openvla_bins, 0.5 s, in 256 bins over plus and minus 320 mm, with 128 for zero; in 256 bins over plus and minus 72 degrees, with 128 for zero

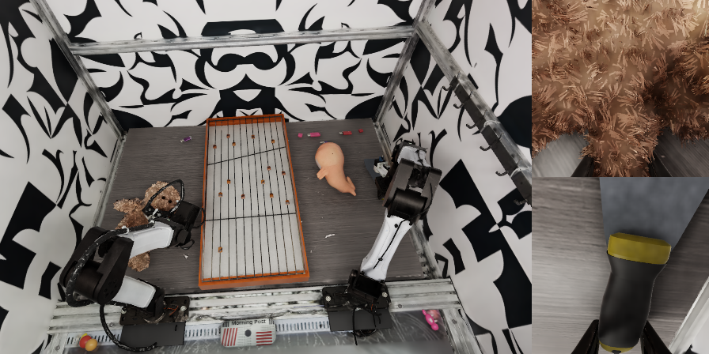R 443 69 1106, 2 58 82, 98 -16 9, 31. L -352 185 1028, -54 8 84, 60 -66 45, 34. Camera 980, -1 -56 -83

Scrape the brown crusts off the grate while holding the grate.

128 128 128 129 128 128 167 128 128 128 129 128 128 216
